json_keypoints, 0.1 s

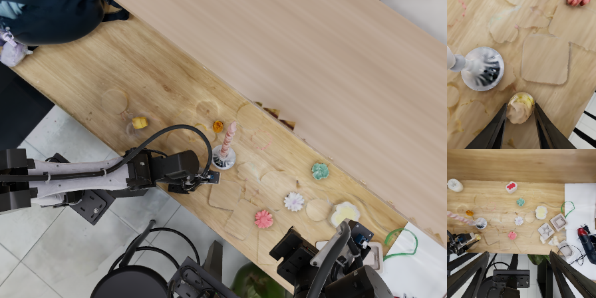R 278 -291 314, 48 0 -88, 1 -100 1, 92. L 251 -16 20, 26 -42 -87, -86 -51 -1, 40. Camera 261 -98 868, 11 8 -99, 60 -80 0
{"right": {"points": [220.5, -290.4, 419.5, 277.2, -234.7, 313.7, 277.9, -346.5, 314.2]}, "left": {"points": [219.8, 35.0, 124.8, 225.0, -30.9, 20.3, 276.4, -0.4, 20.7]}}

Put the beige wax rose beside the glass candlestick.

{"right": {"points": [220.5, -290.4, 419.7, 277.3, -234.7, 313.9, 278.0, -346.5, 314.5]}, "left": {"points": [218.6, 33.7, 124.7, 224.9, -31.5, 20.5, 272.3, -4.0, 20.5]}}
